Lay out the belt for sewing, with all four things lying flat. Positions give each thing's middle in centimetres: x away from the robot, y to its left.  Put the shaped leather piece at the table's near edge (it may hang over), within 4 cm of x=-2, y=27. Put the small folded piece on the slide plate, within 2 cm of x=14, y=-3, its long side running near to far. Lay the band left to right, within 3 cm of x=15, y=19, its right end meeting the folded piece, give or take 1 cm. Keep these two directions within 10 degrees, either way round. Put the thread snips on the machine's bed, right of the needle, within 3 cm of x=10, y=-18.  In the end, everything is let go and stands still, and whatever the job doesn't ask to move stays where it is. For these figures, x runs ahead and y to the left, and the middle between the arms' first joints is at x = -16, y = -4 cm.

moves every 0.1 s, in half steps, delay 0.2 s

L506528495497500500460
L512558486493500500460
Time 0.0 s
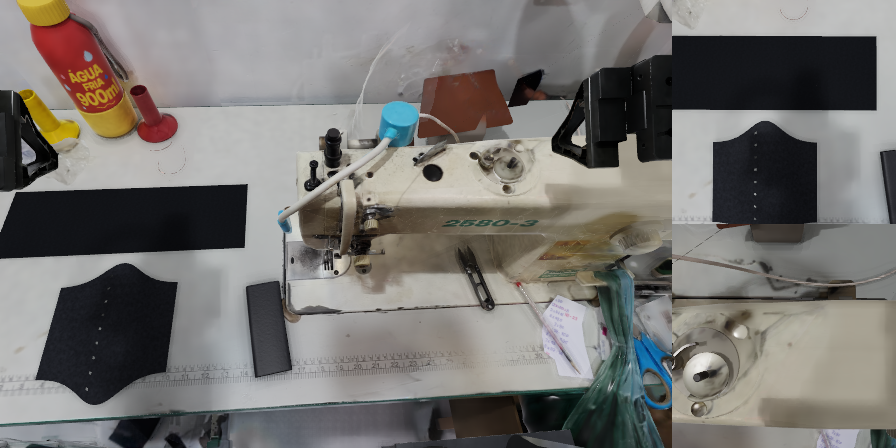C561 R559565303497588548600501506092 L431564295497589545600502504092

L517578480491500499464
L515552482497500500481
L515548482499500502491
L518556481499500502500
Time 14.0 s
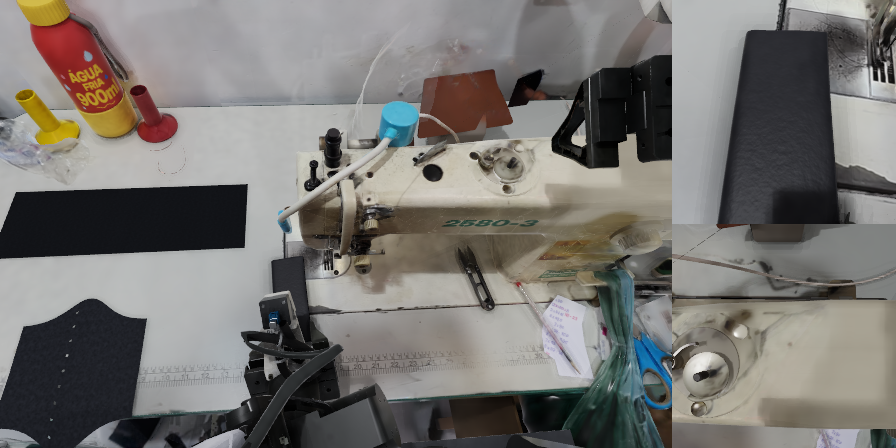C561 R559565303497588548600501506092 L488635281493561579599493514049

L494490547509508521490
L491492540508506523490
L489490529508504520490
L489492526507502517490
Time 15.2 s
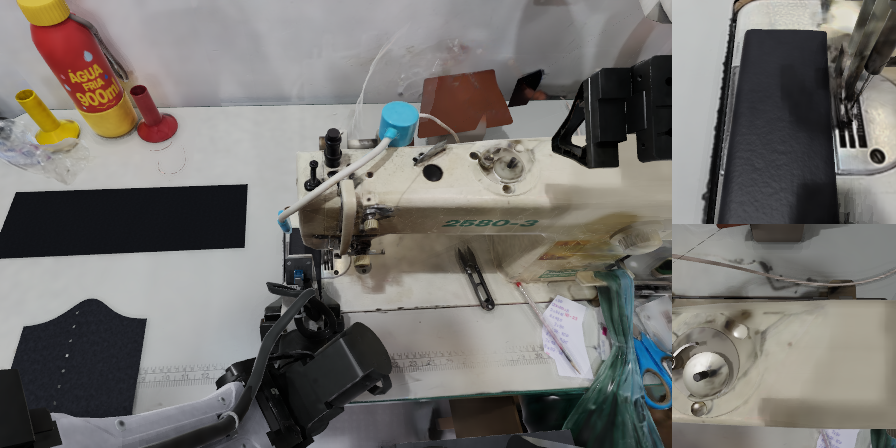C561 R559565303496588548600501506092 L491636293497558581600500504049

L485500507501496508490
L485500507503494507490
L485500507503494507490
L488500506503494507490
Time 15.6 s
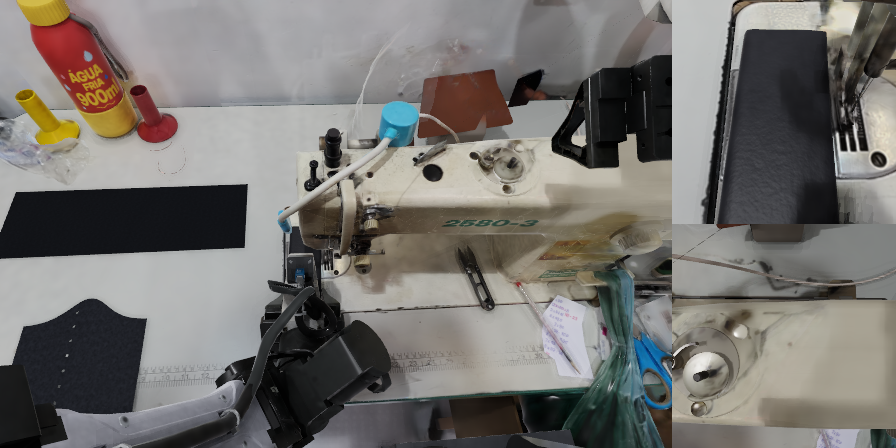C561 R559565303496588548600501506092 L491636293497558581600501503049

L489502505501496506490
L492500501
L493500500
L496500499
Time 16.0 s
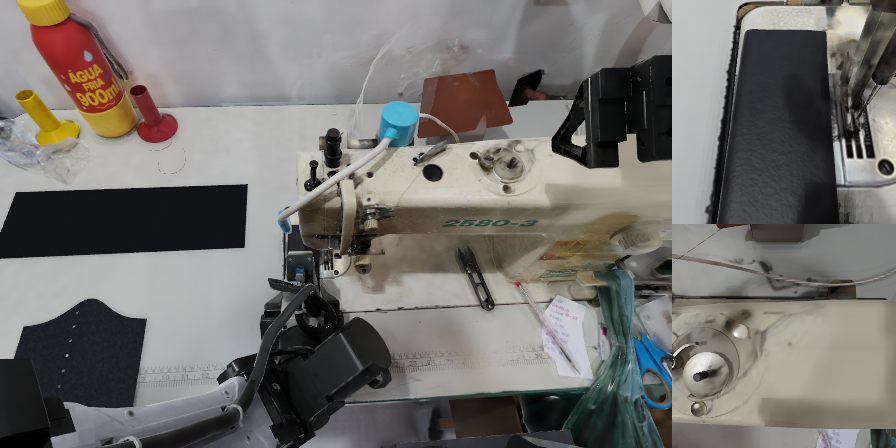C561 R559565303496588548600501506092 L490636294495558581600502504049

hold
hold
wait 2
L500500500500500500534
L500500500500500500534
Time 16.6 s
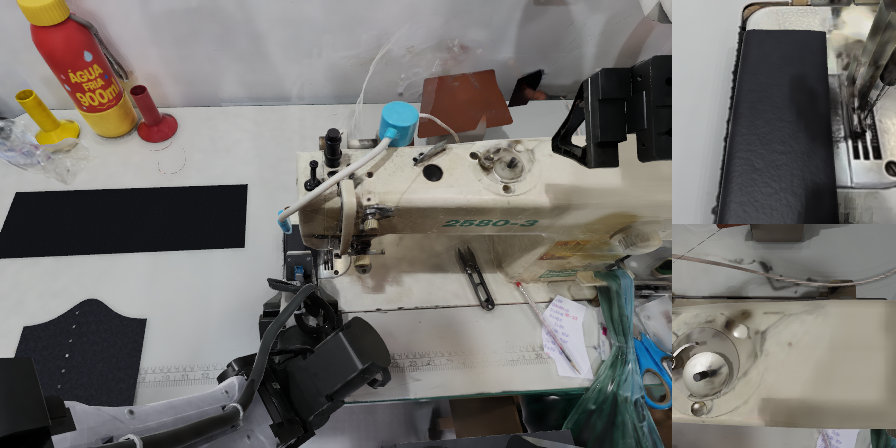C561 R559565303496588548600501506092 L490636294494558581600503505049

L500500500500500500526
L504500498
L506500499
L506500499
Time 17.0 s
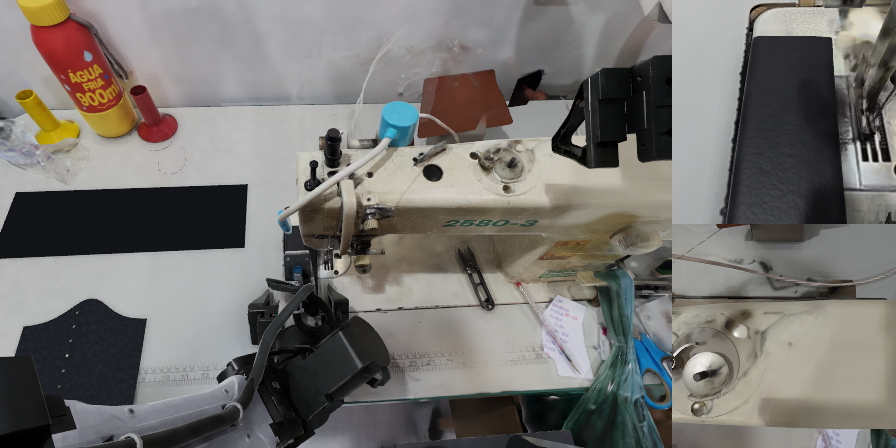C561 R559565303496588548600501506092 L489636294493558581600504506081

L506500499
L506484485497502498500
L506466470494502498500
L509448460493502495500
L520434461498500489500
L529440484507498480500
L534448504513496475500
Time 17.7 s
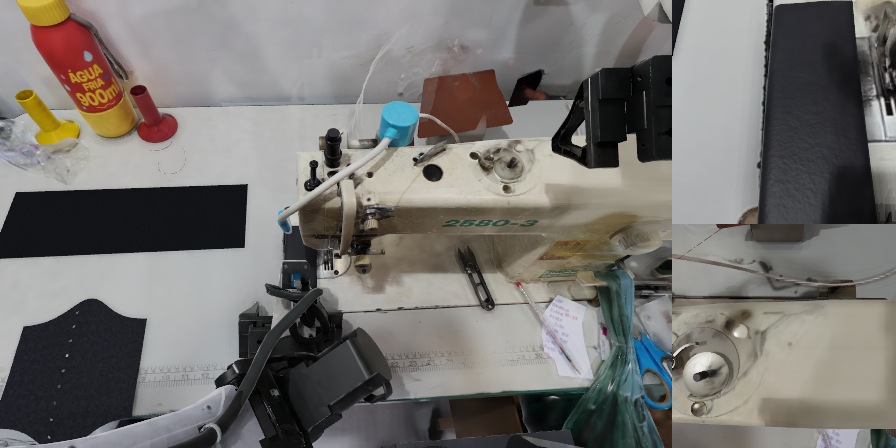C561 R559565303496588548600501506092 L485634288488564576599514504082

L525462510512496479500
L522466511512496484500
L522466511510498485500
L522464511512498486500
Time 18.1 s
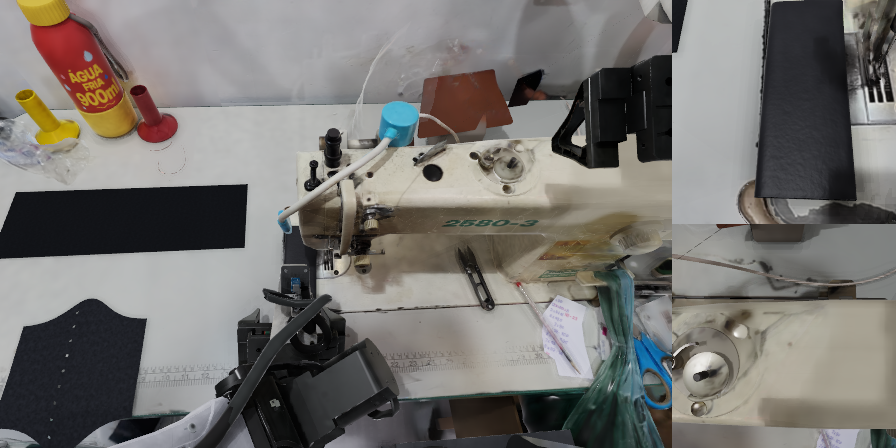C561 R559565303496588548600501506092 L487632286490565575599511504082

L517470510510498490500
L510478507507498493500
L501488506
L500494503
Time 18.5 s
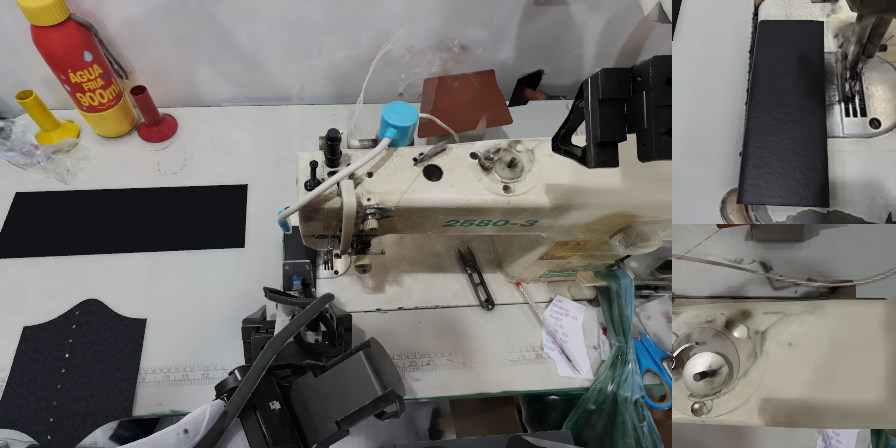C561 R559565303496588548600501506092 L489629286493563577600505505082

hold
hold
hold
hold
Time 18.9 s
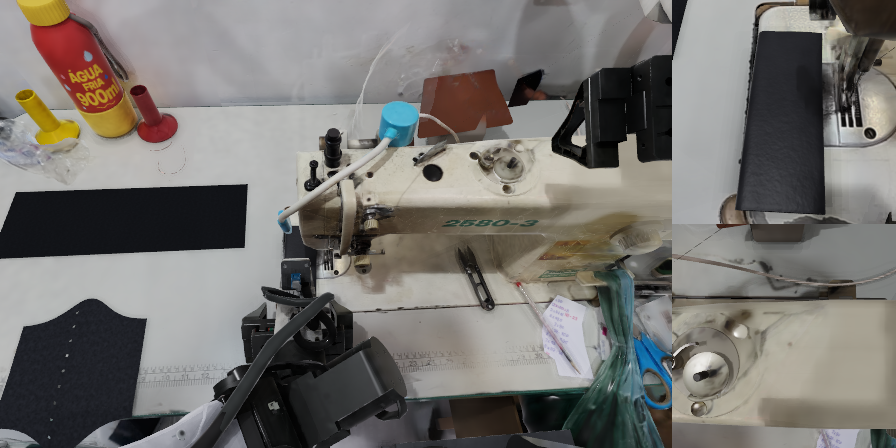C561 R559565303496588548600501506092 L489628287493562578600504505082

L475496497494516501460
L450492494492532501460
L426498487485546507474
L422516479478556517492
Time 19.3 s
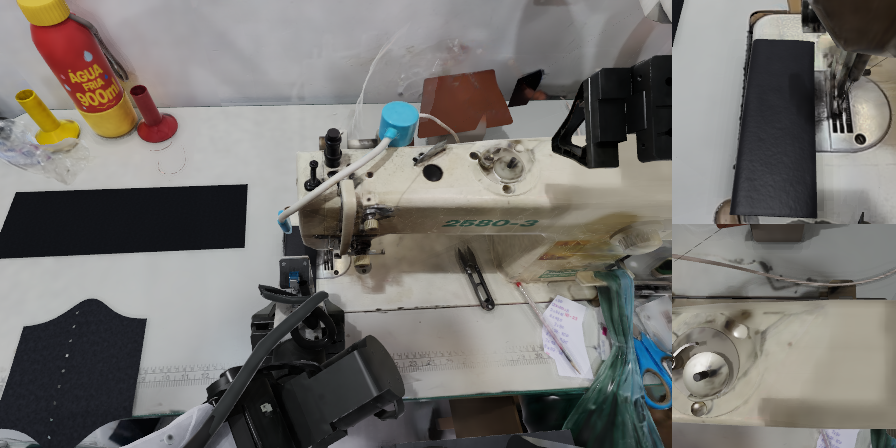C561 R559565303496588548600501506092 L489625287498561579600499503051

L436526477476564520500
L448530473476570520500
L463532476477576518500
L475534480478578514500
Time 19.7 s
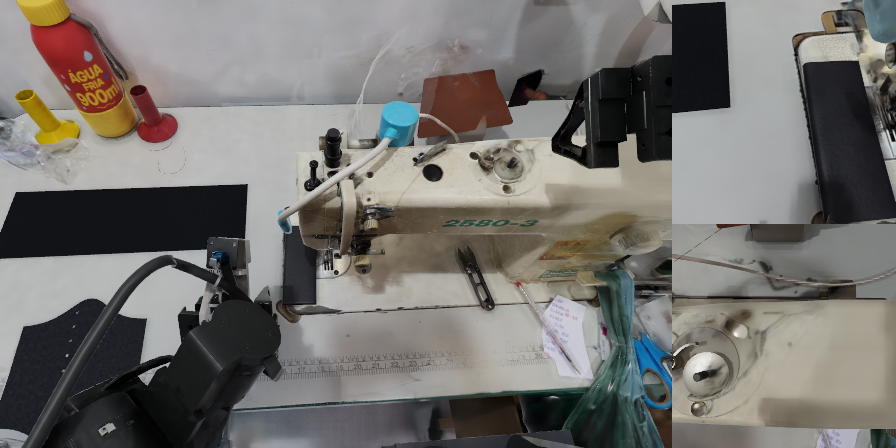C561 R559565303496588548600501506092 L473620289509564577599499489035

L488532486479582512500
L497522493484584506500
L503504510489586502500
L502494518494584498500
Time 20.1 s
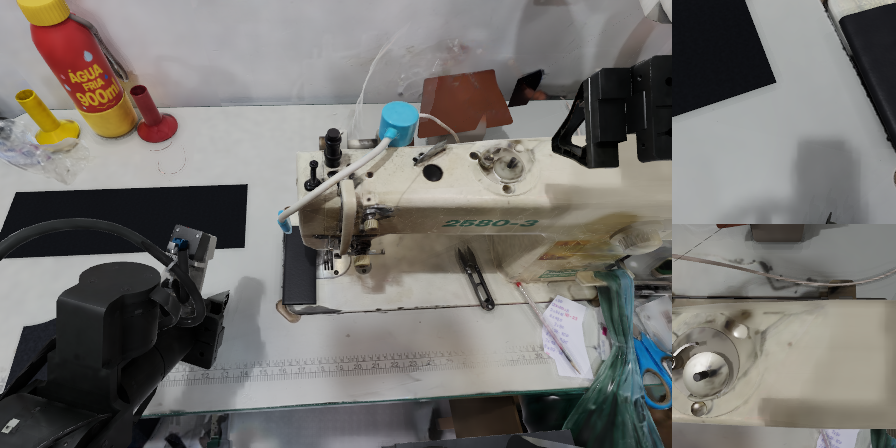C561 R559565303496588548600501506092 L461623290519573565594504467035

L502490528500582497500
L499488536505580496500
L496490541508578496500
L490492545508574496500
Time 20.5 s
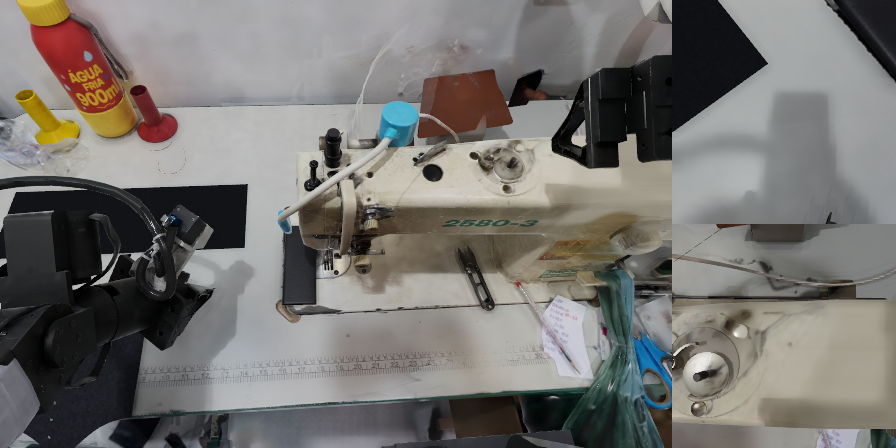C561 R559565303496588548600501506092 L456626294535581546579500439035

L487494550510570497500
L484496550511568495500
L481502551511566495500
L480506549511564495500
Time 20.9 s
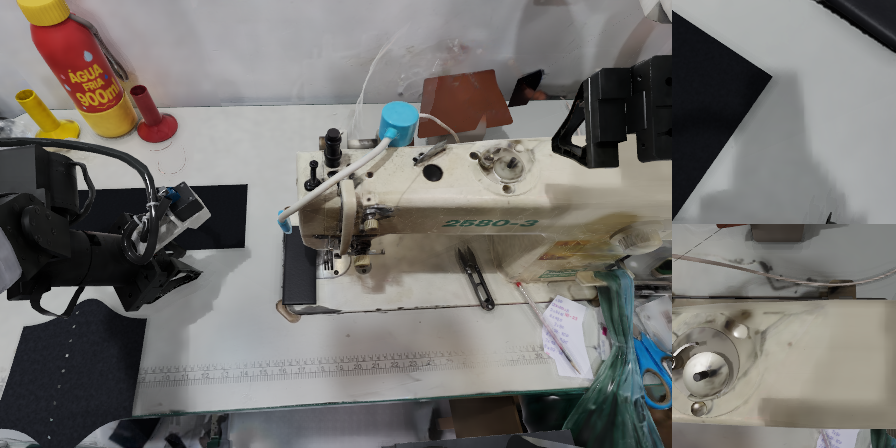C561 R559565303496588548600501506092 L452626302547584528556497417035

L479514547511560495500
L482522539511556495500
L486522527509544494500
L495528511506532495500
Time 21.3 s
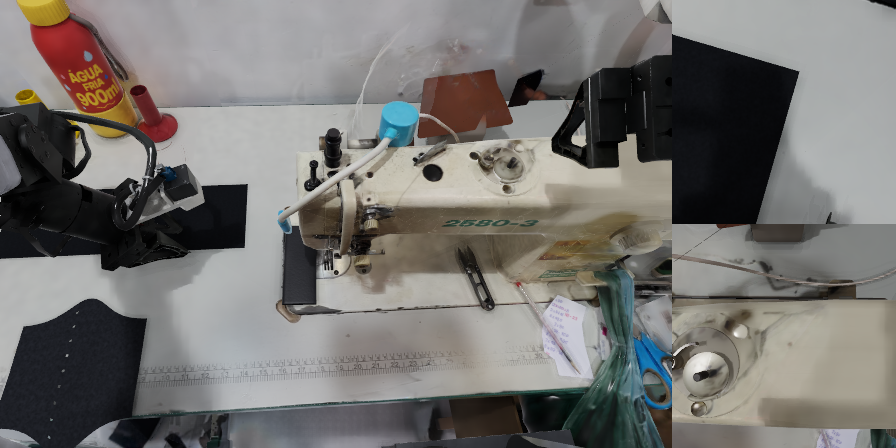C561 R559565303496588548600501506092 L448627312552585513528498404035

L499528502505522493500
L501530496501516491500
L502528497500512490500
L502526497500508490500
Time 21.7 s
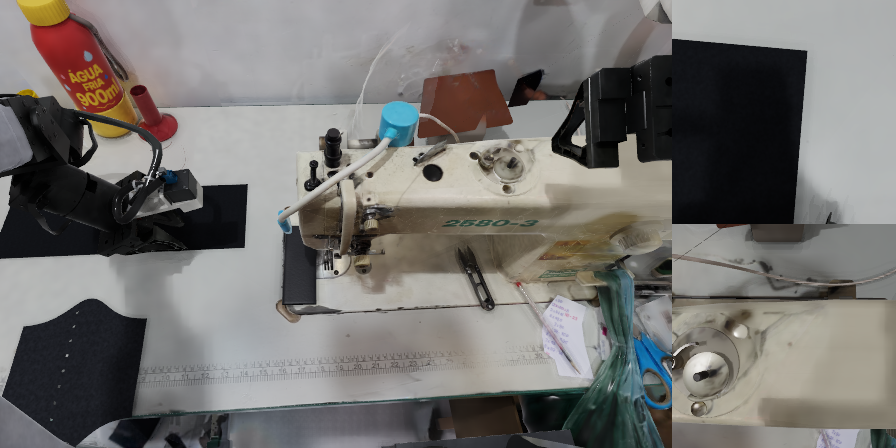C561 R559565303496588548600501506092 L447630315552585507512501401035

L504526498500508490500
L502526497500508490500
L503526500500506490500
L503518500500504490500
